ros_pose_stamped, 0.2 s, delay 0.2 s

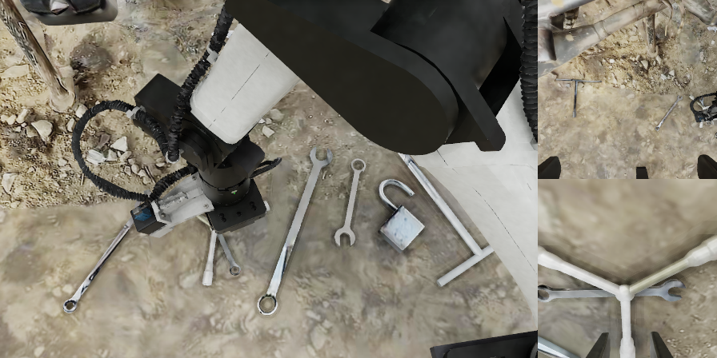R 263 -11 40, 2 0 -100, 97 26 2, 28. L 272 321 509, 47 -1 -88, -3 -100 0, 94. Camera 0 -5 698, 42 -9 -90, -15 -99 3
right_pose: {position: {x: 0.2635, y: -0.0111, z: 0.0405}, orientation: {x: 0.609, y: 0.793, z: 0.006, w: 0.006}}
right_gripper: {position: 0.0281}
left_pose: {position: {x: 0.2725, y: 0.3214, z: 0.5090}, orientation: {x: 0.970, y: -0.013, z: 0.243, w: 0.001}}
left_gripper: {position: 0.0940}

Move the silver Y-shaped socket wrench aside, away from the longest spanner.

right_pose: {position: {x: 0.2635, y: -0.0078, z: 0.0393}, orientation: {x: 0.608, y: 0.794, z: 0.007, w: -0.001}}
right_gripper: {position: 0.0279}
left_pose: {position: {x: 0.2724, y: 0.3215, z: 0.5091}, orientation: {x: 0.970, y: -0.013, z: 0.243, w: 0.001}}
